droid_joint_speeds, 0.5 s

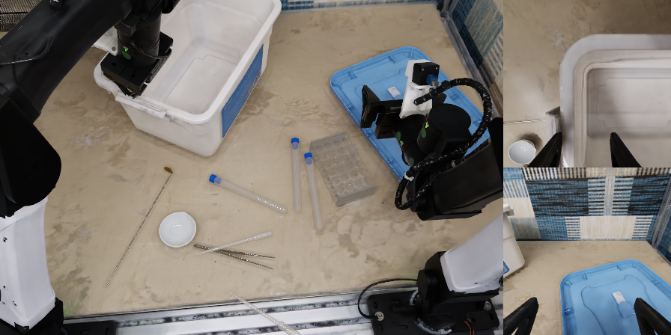R joints -2 88 12 70 -4 2, 368 -305 126, 99 4 -12, 3 -100 -3, 94. L joints -30 118 122 -88 -19 -90, 378 143 186, 22 24 -95, 85 -52 7, 46. Camera -119 -1 714, 51 -5 -86, -9 -100 0

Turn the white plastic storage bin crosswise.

[0.00, 0.00, 0.00, 0.00, 0.00, 0.00, 0.00, 0.00, 0.04, 0.14, -0.10, 0.00, -0.03, 0.51]
